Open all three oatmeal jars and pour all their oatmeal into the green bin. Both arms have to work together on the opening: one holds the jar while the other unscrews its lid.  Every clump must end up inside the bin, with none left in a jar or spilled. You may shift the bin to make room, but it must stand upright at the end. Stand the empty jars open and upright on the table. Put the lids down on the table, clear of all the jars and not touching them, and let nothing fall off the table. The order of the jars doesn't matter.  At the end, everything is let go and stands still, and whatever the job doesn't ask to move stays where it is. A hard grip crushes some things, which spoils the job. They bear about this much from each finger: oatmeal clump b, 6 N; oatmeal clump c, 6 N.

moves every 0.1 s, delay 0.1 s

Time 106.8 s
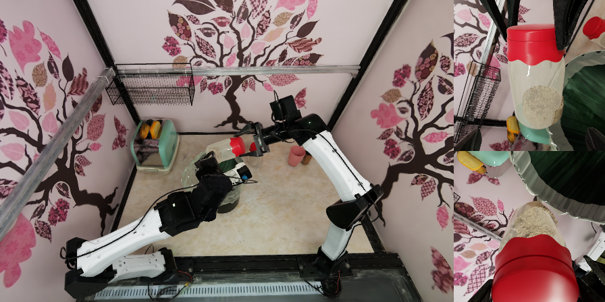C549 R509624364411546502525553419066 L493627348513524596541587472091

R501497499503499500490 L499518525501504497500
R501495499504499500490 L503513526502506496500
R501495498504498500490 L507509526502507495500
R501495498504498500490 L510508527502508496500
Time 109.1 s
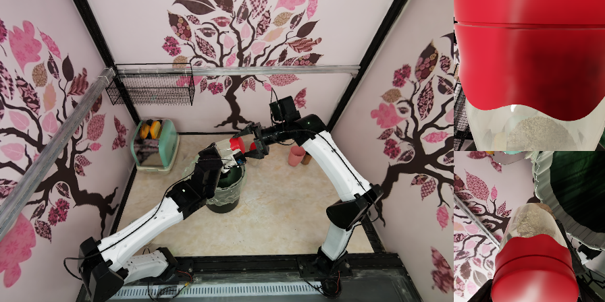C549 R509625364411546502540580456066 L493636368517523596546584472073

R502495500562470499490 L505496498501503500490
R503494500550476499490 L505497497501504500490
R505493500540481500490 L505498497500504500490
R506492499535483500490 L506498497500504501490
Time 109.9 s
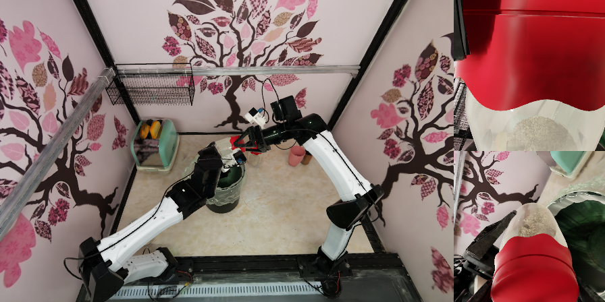C549 R510625363412547502543579544066 L493635368517522596547584473073

R509489498494503502490 L505501498500504501490
R510489498488506502490 L505501498500504501490
R512488498494502502490 L505501498500504501490
R514487498502499501490 L505501498500504501490
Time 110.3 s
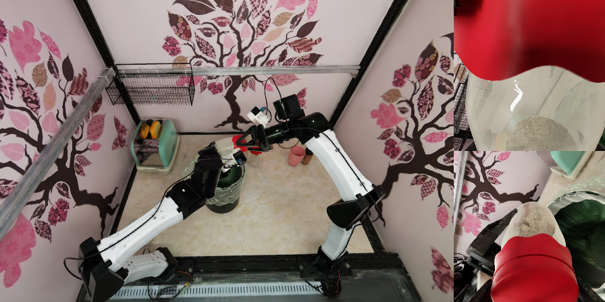C549 R512624363411546502543580541066 L493635368517522596547584473073

R513488498507497501490 L504501498500504501490
R510491498505497501490 L504502498499503502490
R509492498501499501490 L503503498499503502490
R510493497497500500490 L502501498
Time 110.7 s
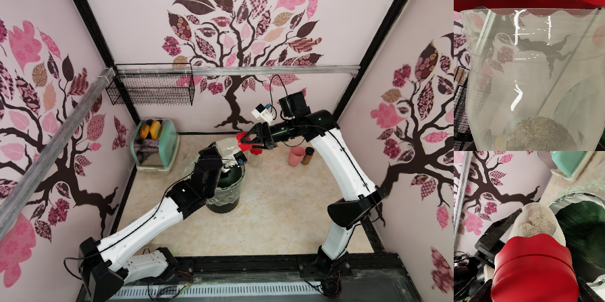C549 R515621363411545503541579544066 L494635368519522596546584471073

R512496498494502499490 L500499499
R511500499494502498490 L499498500
R507506500494502497490 L499498500
R504508501494501497490 L499497500
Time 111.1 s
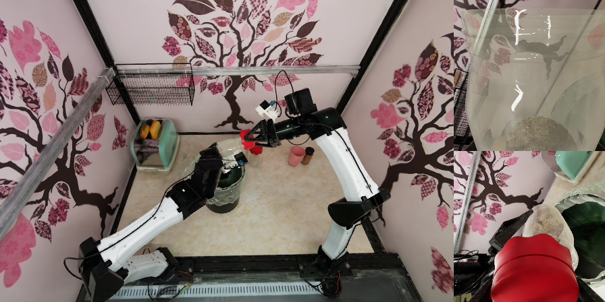C549 R518617362410543503540580544066 L495635367520523595545584470073

R503508502495501498490 L498497500
R503508503495501498490 L498497500
R502509504495501498490 L498497500
R502509504495501498490 L498497500
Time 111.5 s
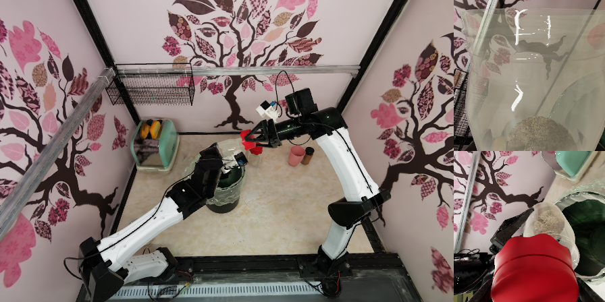C549 R518617361410543503540581544066 L495636367520524595544584470073

R502509504495501497490 L498497500
R503509504495501497490 L498497500
R503509504496502497490 L498497500
R502511504496502497490 L499497500
R502511505496502497490 L499497500
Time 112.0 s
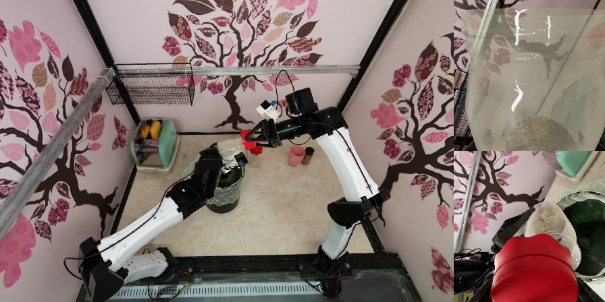C549 R518616361410543502540581543066 L495636367520524595544585470073

R502510505496502497490 L499497500
R502509504496501498490 L499497500
R503509504496501498490 L499497500
R512511504497502496490 L499497500
R522514503498502494490 L499497500
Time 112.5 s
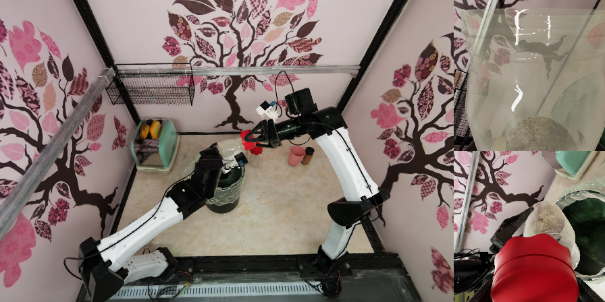C549 R518617361410544502540581543066 L495636367520524595544585470073

R530524501499502491490 L490497499501499503490
R534533496500501488490 L481496498501498507490
R534540489501500486490 L470496497500498514490
R533541487503499485490 L462500497499497520490
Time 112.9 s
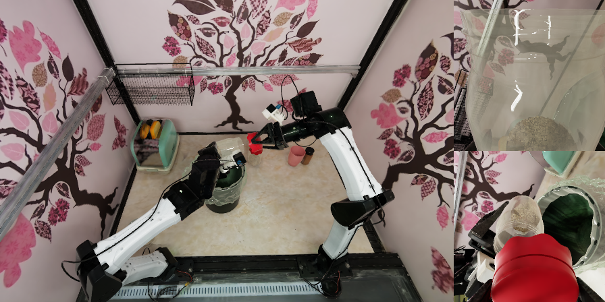C549 R525623362413549504546579542066 L492633367520521596542586472073

R532542486504499484490 L461503496497497525490
R530542488504499484490 L465503495496498528490
R529545488504499483490 L471502495495499529490
R529546489504498483490 L474498496496499530490
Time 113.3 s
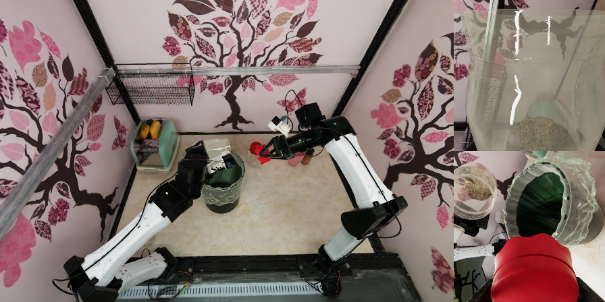C549 R533634358419558504554572545066 L480631366510524596525593474073

R529546490505498483490 L479496496496499529490
R529544492505497483490 L482496496496498529490
R528544492506497482490 L486495497496497530490
R528545493506496481490 L489496499496497530490
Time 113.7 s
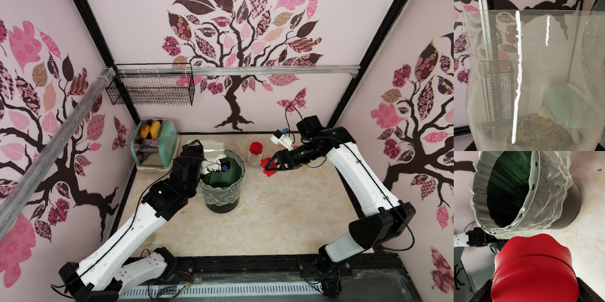C549 R540647354427569503561563548066 L474629365504527596501596473073

R529546492506496480490 L494498501495496531490
R529545493506496480490 L498499500494497531490
R530545493505496480490 L500499500494496531490
R531544493505496480490 L499498500494496531490
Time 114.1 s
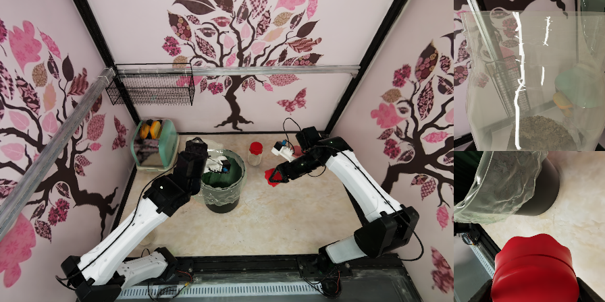C549 R546660350438579504567550554066 L474626365496529596476593471073

R531544492504496480490 L499499500495495531490
R532544491504496480490 L500499500494495531490
R533543491503496480490 L501500500494496531490
R533543491503496480490 L502499501494496531490
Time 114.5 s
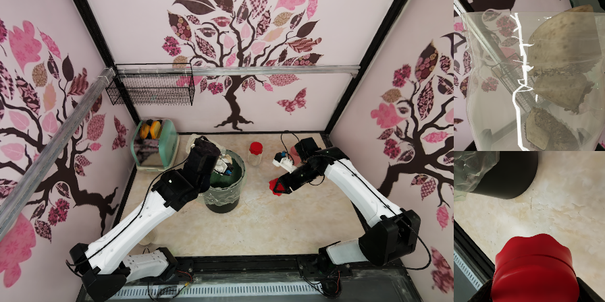C549 R553673347451587505572537559066 L477624365488530595453582468073

R534542491502496479490 L502500501494496531490
R535542491501495478490 L503501501494496532490
R536540490500494477490 L505502501494496532490
R536540489499494477490 L505503500494496532490
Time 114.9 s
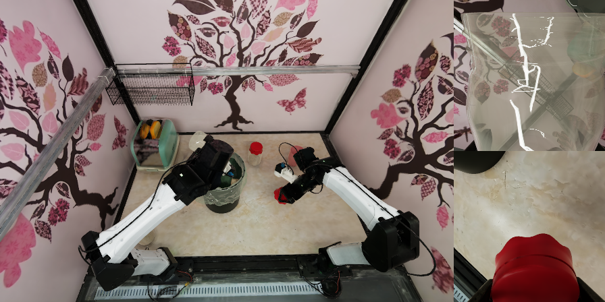C549 R560686344465594505574524563066 L480623366480528594434567466073

R537540487498494477490 L505504500494496530490
R537540487498493477490 L504505500494496528490
R535540487497493478490 L500504500495496521490
R532539488497493480490 L496504500496496515490
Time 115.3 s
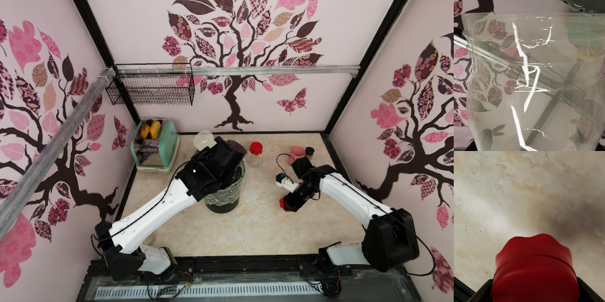C549 R569698341482598503573511567066 L483623366473526593421549463073

R525529491497495484490 L494504499497496511490
R520528492497496487490 L495503499498497509490
R517526493497497489490 L496504499498497508490
R515527491496497490490 L497504499498497507490
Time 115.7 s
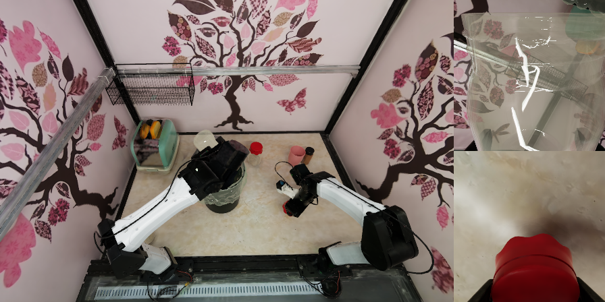C549 R573707340492600504571503570066 L483622366471526592419544462073

R515525490495498491490 L498504500498497506490
R512518492495498492490 L498504500498498506490
R511515492495499493490 L498505500498498506490
R511514492495499493490 L498505500498498506490
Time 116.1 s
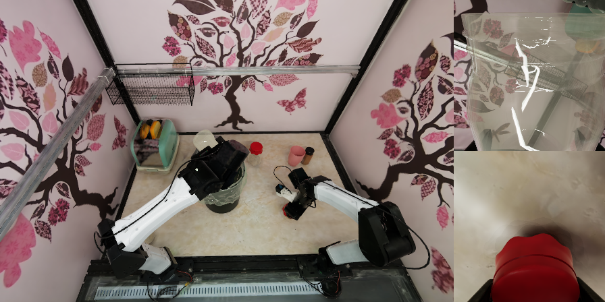C549 R574712340494600504570501571066 L483622366470525592419544462073

R511515489495499493490 L498505500498498505490
R511516488494499493490 L498505500498498505490
R511516488494499493490 L498505500498498505490
R511516488494499493490 L498505500498498505490
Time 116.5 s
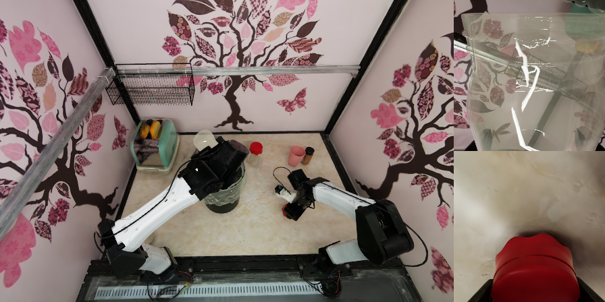C549 R575715341495600505570500571066 L483622366470525592419543462073

R511512488494499493490 L498505500498498505490
R511509489494499494490 L498505500498498505490
R511507489494500494490 L499504500498498504490
R511507488494500494490 L499502500499498503490
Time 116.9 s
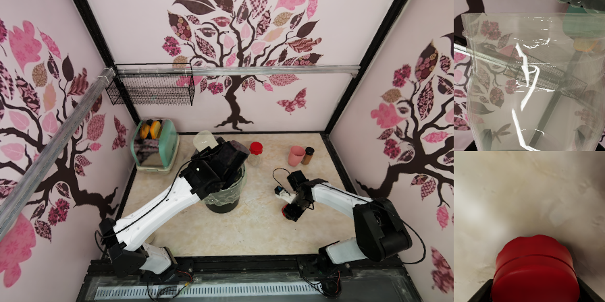C549 R574717341495600505570500571066 L482623366469526591418540460073

R511507487494500493490
R512507487493500493490
R512506487493500493490
R512506487493500493490
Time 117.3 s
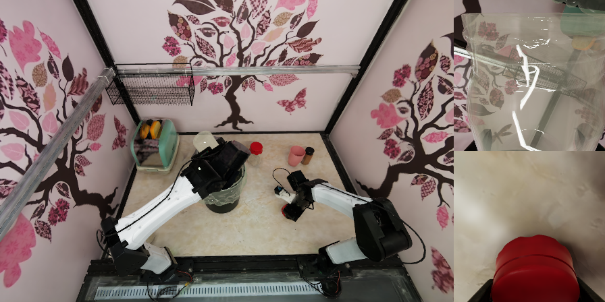C549 R574717341495600506570499571066 L482624366467526591417538459073

R512506487493500493490
R511506487493500493490
R511506487493500493490
R511506487493500493490
